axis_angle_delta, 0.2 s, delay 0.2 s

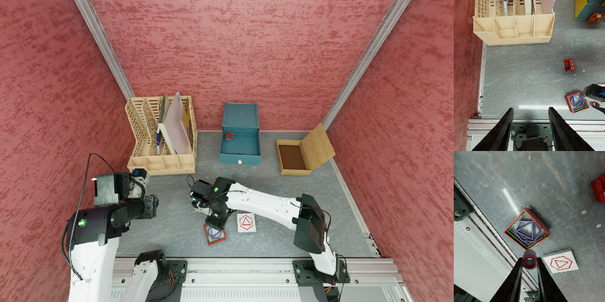R 149 85 96, -13 7 -99, 88 -44 -15, 20. L 177 321 234, 51 0 -86, 1 -100 1, 56. Camera -47 59 799, 63 -1 -78, 0 -100 1

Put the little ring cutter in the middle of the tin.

right position: -1.0 1.2 -1.3; rotation: -0.85 -0.01 0.52 1.9; gripper: 0.0
left position: 0.0 0.0 0.0; gripper: 5.7
